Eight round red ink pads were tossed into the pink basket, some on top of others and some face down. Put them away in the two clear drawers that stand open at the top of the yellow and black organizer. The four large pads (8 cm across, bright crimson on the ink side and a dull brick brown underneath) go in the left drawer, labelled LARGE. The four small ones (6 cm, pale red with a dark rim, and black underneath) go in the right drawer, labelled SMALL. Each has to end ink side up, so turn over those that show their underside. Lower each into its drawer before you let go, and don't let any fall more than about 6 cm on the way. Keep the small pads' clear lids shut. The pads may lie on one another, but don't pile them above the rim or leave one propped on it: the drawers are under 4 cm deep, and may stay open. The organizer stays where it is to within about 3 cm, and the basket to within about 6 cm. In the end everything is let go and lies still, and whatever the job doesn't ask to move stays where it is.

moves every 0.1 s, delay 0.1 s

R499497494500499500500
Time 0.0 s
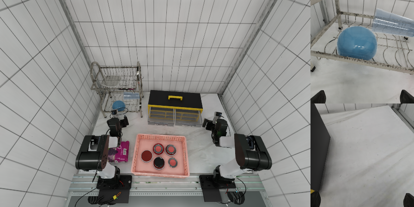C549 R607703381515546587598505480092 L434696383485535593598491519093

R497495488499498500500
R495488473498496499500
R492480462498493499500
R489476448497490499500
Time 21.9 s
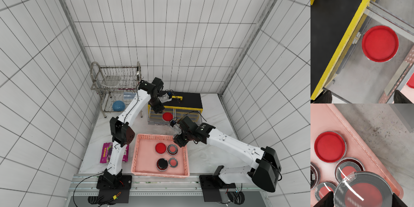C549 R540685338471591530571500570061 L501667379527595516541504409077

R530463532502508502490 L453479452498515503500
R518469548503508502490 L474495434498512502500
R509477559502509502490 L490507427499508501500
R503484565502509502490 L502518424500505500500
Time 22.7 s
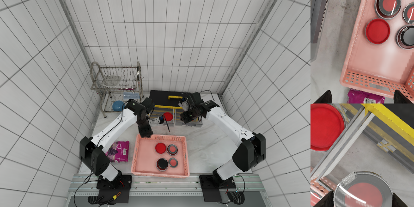C549 R550677372478590537585499552061 L491676333519598502525497403077

R498493521505505503490 L510528437503494499500
R498491512505504502490 L518531448502498501500
R498489509504503502490 L526534457501502503500
R499489508504503502490 L537540474501508506500
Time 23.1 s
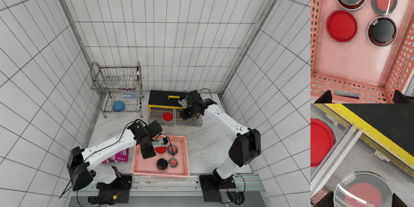C549 R549678376478589539586499551061 L497686311516599500519497402077

R498489507503502502490 L544545486501514509500
R499489507504502502490 L540545497502514508500
R499489507504502502490 L536538503503514505500
R499490506503502502490 L526522506504510499500
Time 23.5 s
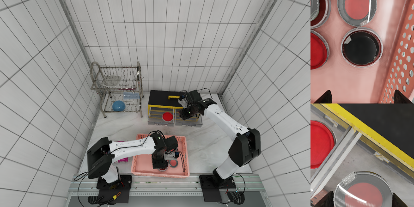C549 R549678376477589540587500550061 L508703305501600495505495400077

R499491504503502501490 L517514507504508497500
R500494503 L509505506504505497500
R500498500 L503502504503503498500
L500501502502502499500
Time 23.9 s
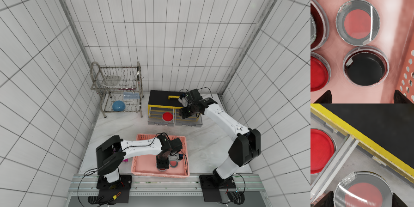C549 R549676378477588542588499548061 L513706306504600498501498400077

L498501502
L497501501
L496501501
L496501501
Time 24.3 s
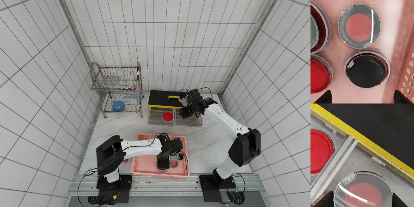C549 R549676378478588542588499548061 L513706307504600498500498400077

L496500500
L498499500
hold
L500498500
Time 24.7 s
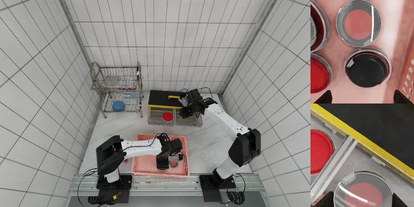C549 R549676378478588542588499548061 L513707307503600499499499400077

L500498500
L500498500
L500498500
hold
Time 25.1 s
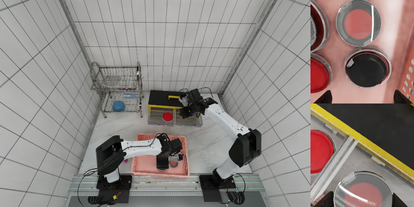C549 R549675378478588543588499548061 L512707307504600499499499400077

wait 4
R500503501498500500490 L501501499
R500506502 L502502498
R499513502495500499490 L503504498
R498521502493499497490 L505507497
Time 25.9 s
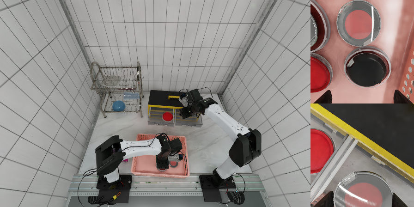C549 R549676378478588542588499548061 L513707307504600499499499400077

R498530502490499496490 L505513497
R498534502489499496490 L504518498
R498530501490499496490 L503524499
R498523500492499497490 L502527500
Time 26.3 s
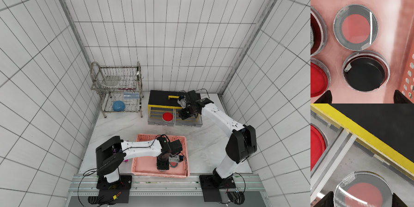C549 R549684378481592535588500548061 L513709306505600499498499400077

R499516500494500498490 L503525500
R499511500496500498490 L503522500
R499509500496500499490 L504516500
R499508500496500499490 L503513500
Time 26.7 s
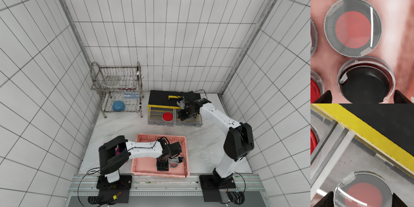C549 R549686378482593533588500548061 L513715306505600499498499400077

R499508500496500499514 L503510500
R499508500496499499509 L501509500
R499508500497500499506 L500508499
R499507500497500499500 L499508499499499503500
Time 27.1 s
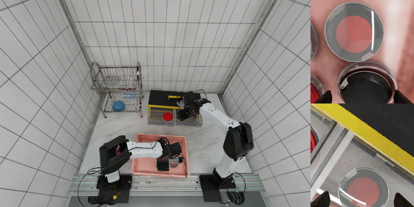C549 R549687378482593532588500548070 L514715306506600500498500400077

R500500499 L499508499499499503500
R501494500501500500500 L499506499
R500482500505500503500 L500506499500499502476
R500473500507500504500 L500506499500499502476
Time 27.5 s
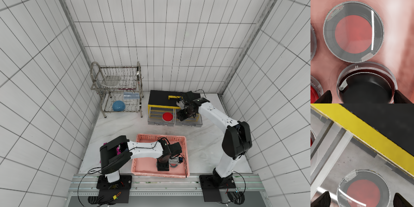C549 R549688378483594531588500548070 L514716305505600499498499400066

R496462494511504511500 L499506502500499502487
R492453488514507518500 L499506503500499502492
R487455476514512530500 L499500503500499502492
R482461470512516540500 L500495501500499501492
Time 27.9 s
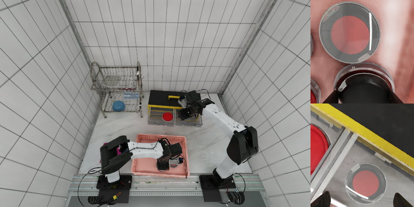C549 R549678375474587542590506543070 L514716305505600499498499400062

R477467466507517552515 L501481504500497495490
R472466467503517560515 L502467507500494489490
R469460468499512565508 L504447513500489477490
R469453468496508567500 L505431516500485467490
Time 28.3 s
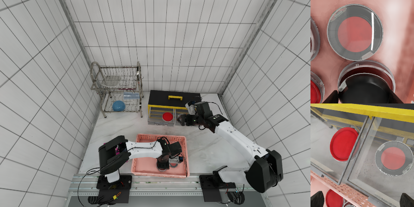C549 R544674360445567550583549526084 L515710307512599501503500400062

R469448467493500566500 L506423517500484458490
R470447464491494564500 L510421518500484452490
R472446460488486559500 L513417520501487447490
R474446456487480554500 L516412521503489445490
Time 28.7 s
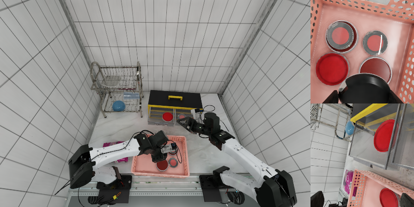C549 R537666350417532546541590512084 L512688314551585510522498403062

R475445452487475546500 L518407522508494443490
R475447448488472540500 L518402521512497442490
R476452450491473531500 L517406519516500446490
R476461452493475523500 L515408517518503450490
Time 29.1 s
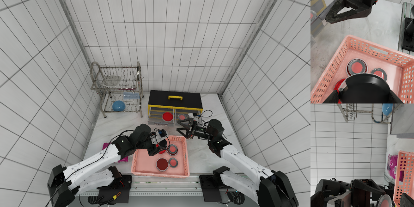C549 R530655339403501525500600497084 L514668322583550524532492406062

R482471463497482515500 L513421511518505460490
R487479473500489510500 L509431507517505468490
R493487484502494506500 L506446500514505477490
R497493490502497504500 L503458498511504484490
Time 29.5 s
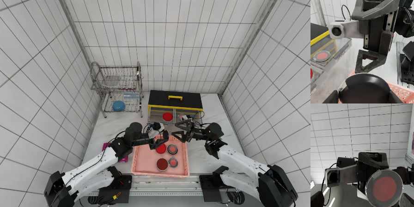C549 R524649330401491510490599491084 L517654326594522527529494405062

R500495493503499503500 L501468497509503489490
R501495493503499503500 L500474497507502491490
R501496493504499503500 L499477497506502492490
R501496494504499502500 L499479497506502493490
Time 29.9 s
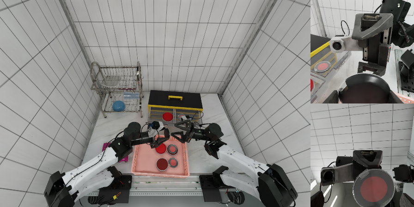C549 R524649330401490510489599490084 L518651326595517527528495404062

R501497494503499502500 L498482497506502494490
R500498496 L499487498504501496490
R500498497 L500493499502501498490
R500499498
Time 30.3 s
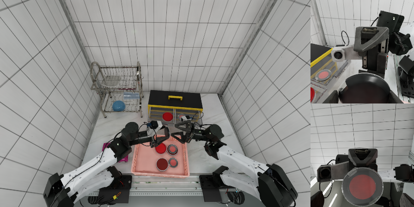C549 R524648329401488509488599492084 L517646326596511526526498404062

hold
hold
hold
hold
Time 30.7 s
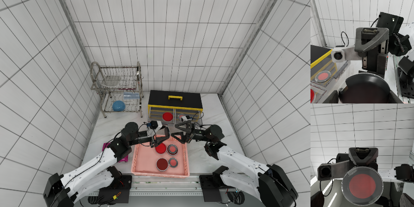C549 R524648328401488508487599493084 L518646326596510525526498403062

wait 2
R497500500
R494499499
R487498497
R482496497
R480495498
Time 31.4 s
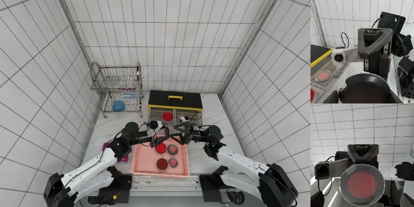C549 R520648325401488506487599492084 L518646326596511525526498403061

R479492501502504499500
R484492505502505499500
R488493507502505499500
R494496509502505499500
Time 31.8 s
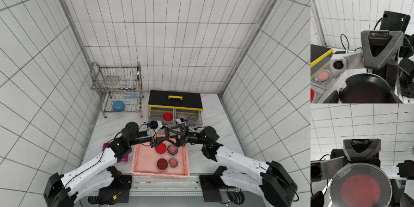C549 R515647323401488506488599492084 L518646326596511525526498403061

R496497509502504499500
R497496507502503500469
R498495506502502500469
R498495505502501500484
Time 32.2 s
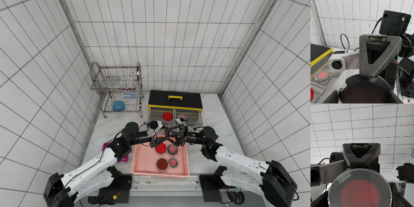C549 R515647324401488509488599492061 L518647326596512525526497403061

R497496504501501500493 L500497500
R498496504501501500493 L500497500
R498497503501501500493 L500497499
R498497503 L501497499
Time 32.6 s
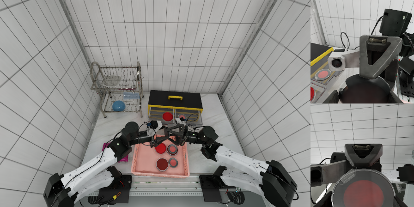C549 R515647324401489509488599492061 L517647326596512525526497403061

R499497503 L501498499
R499497503 L501498498
R499498502 L501498498
R499498502 L501498498
R499498503 L501498499
R499498502 L501498499
R499498502 L501498499
R499498502 L501498499501500499516
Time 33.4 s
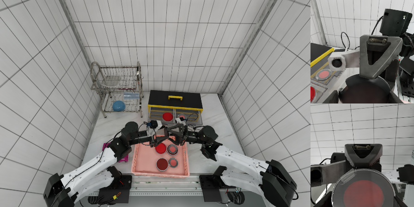C549 R514646325401489509488599492061 L517647326596512526526497404061

R499498502 L501498499501500499516
R500498502 L501499499501500499511
R501497500
R505498500 L496500499
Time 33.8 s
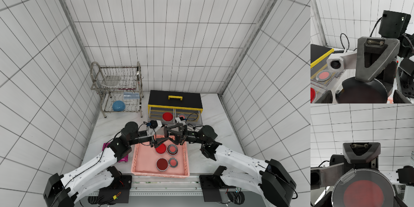C549 R514647325401489510489599492061 L517646326596510526526498404076

R508498501502500500490 L491501498499499501500
R516501506507503497490 L486512497495498505500
R523504510511507493490 L483523497489496509500
R529509518519512486490 L486547500480492517500
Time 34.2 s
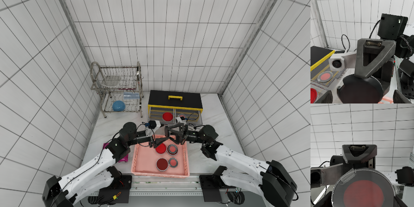C549 R517646328401490513490599498061 L515645325596511528528498404076

R531515521524515479490 L489567503473489524500
R531520526528515471490 L493586505468485532516
R531526528530515464490 L494596506466482538516
R532531531530512458490 L491600508469480544509
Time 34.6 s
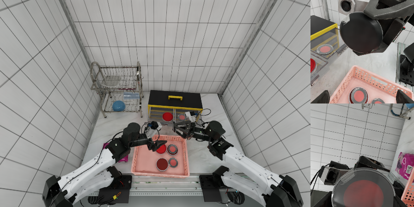C549 R527646336404505529513596526061 L514663326587540530540482410091

R533536532529510454490 L485601510473479548500
R536538533527504452490 L481597511479481548500
R539541533525500450490 L480589511485483547500
R542542533522495449490 L480576509490487539500
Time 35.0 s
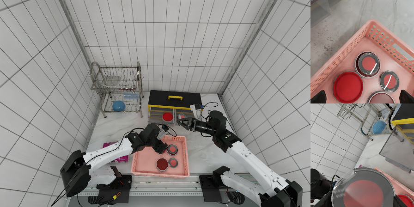C549 R536651348416532545553569550061 L515693331553581526562485423091

R543540531519490449490 L481565507494490532500
R543537529516483450490 L481545503497493521500
R544535527513479450490 L485530501499495514500
R544534523509472450490 L488516499499497508500
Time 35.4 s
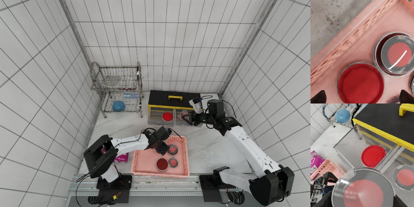C549 R549659363436560548571525565061 L513709333530592525570497428091

R544533520506468451490 L490510498499498506500
R543533517501463454490 L490509497499499505500
R543535513497460457490 L490509497498499505500
R538535505493462466490 L491509496498499505500
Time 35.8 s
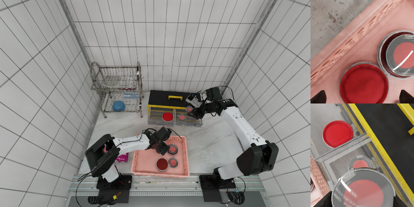C549 R560665375457582537550488586061 L513709333529592526570499429091

R533535499490466473490 L490509496498499505500
R524530490489475482490 L491508496498499504500
R516524488491483489490 L491507495498499504500
R510516485492491495490 L492506495498500503500
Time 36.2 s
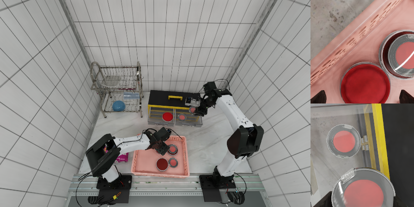C549 R567673379469592523520482596061 L512710333527593526571499429091

R506510487493496499490 L493506496498500503500
R505509489493499500490 L495505497
R504508490493501501490 L498503498
R504508491493502502490
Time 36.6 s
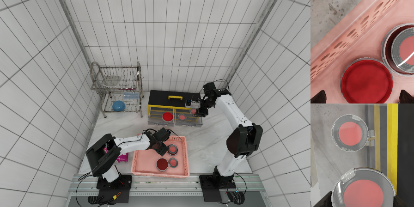C549 R568674378471593522514482597061 L510712332525594525571500429091

R503508491493502502490
R502507492494502502490
R499505493495501502490
R497503495497500502490
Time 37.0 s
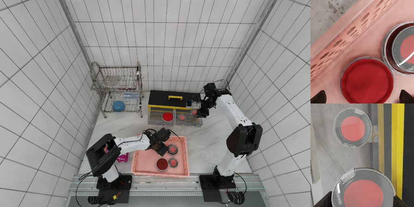C549 R569675376471594518515486598061 L510712332525594525571500429091

R498502497
R498502498
R499502499
hold
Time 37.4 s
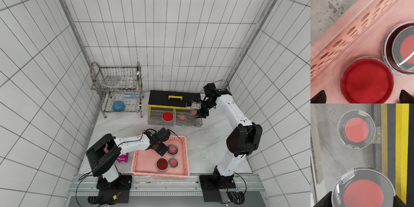C549 R569675376470594517515487598061 L510712332525594525571500429091

hold
hold
hold
hold
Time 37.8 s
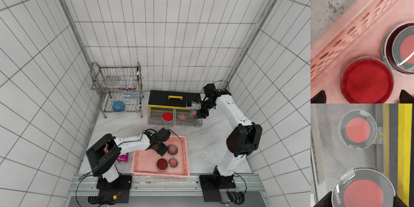C549 R569676375470594516515488598061 L510712332525594525571500429091

hold
R500502500500501500490 L501502499
R501505500499501500490 L501505499
R501513499496501500490 L502511499
R501518499495501499490 L504516499
R500525498493501499490 L505517500
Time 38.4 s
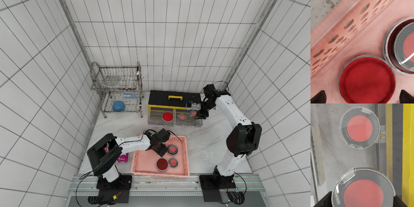C549 R569679375470594513516491598061 L510715331523594524570501429091

R500527497492500499490 L506515502501499497500
R499523499493500499490 L507509504502499496500
R499518500494500499490 L507504504502499496500
R499511500496500499490 L507503503501500497500
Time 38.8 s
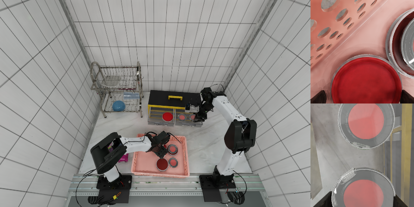C549 R569687374471596505517500599061 L510719331523594525570502429091

R499506500 L506503502
R499502500 L505503500
L504503500
R499501499500499500514 L504503500500500498482
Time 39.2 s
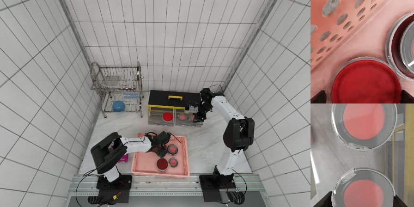C549 R569689375471596504517501599061 L510719331523594525570502429091

R499501500500499500509 L504503500500500498482
R499501499500499500506 L504503499499500498490
L502503498499500499493
R500497500 L502499498498500499493
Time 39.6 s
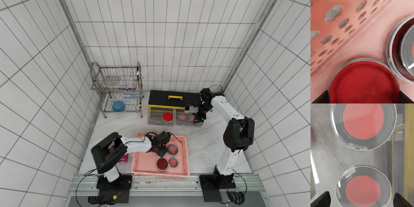C549 R569689375471596504517501599070 L511719332524593527571502429081

R500494500502500500500 L502494498498500499493
R500483500505499500500 L502482498
R499472500509499501500 L502471497498501499490
R496461491512495502500 L501450498499504499490
R492452481515491503500 L501432500500507498490
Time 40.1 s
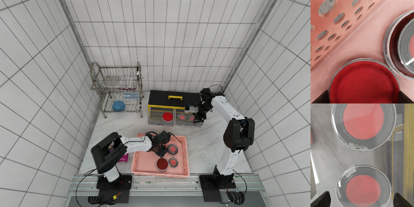C549 R569686375471595507517498599070 L510716330522595523570501429081

R484458462514483505500 L499419504501512497490
R476469446510475506500 L494417505500516499490
R467486434504469506522 L486425513499522501490
R463494429501466507522 L483432519498527502490
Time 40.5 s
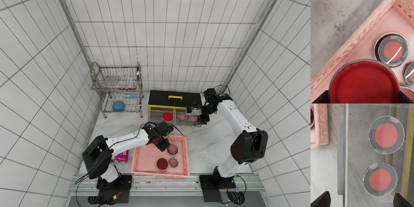C549 R565676363465593513503488599075 L513695335529593523563499423081

R459504429499469505512 L481440532499531500490
R457509431498473504500 L484449540500535499490
R453516439498480502500 L485463546502537497490
R450522448498487500500 L487470548503539495490
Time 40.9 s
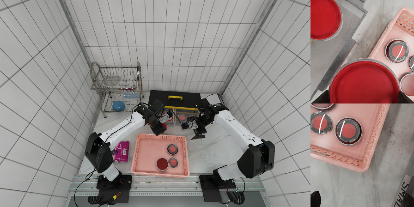C549 R550681337461592494468492594091 L508675354536592516541500409081

R448527455499493499500 L489480547506538492490
R447529460499498498500 L491486547508536490490
R446530465501500497500 L493495536508531490490
R444530468501500498500 L497499529508527490490
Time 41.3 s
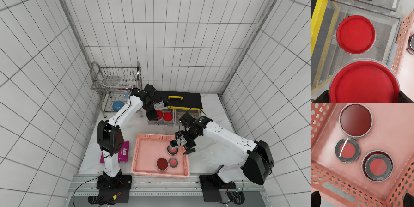C549 R534692318466592483455500589091 L503675374545589510514504401081

R446534472501500498500 L500499514506520491490
R449536475501499499500 L503495506505514492490
R459532483502500500500 L505489500504509493490
R465528489503500502500 L505487499504506494490
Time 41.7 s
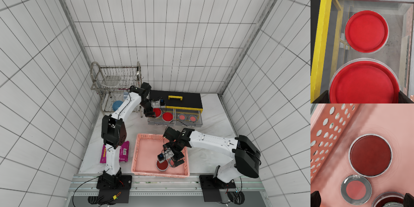C549 R519704306472593477449506586091 L502678379549587506500507400081

R477520498504501503500 L504488499503504495490
R485515502504501503500 L503488498502503496490
R491507505504501503500 L502489498501503496490
R494502505504501502500 L502489497501503496490
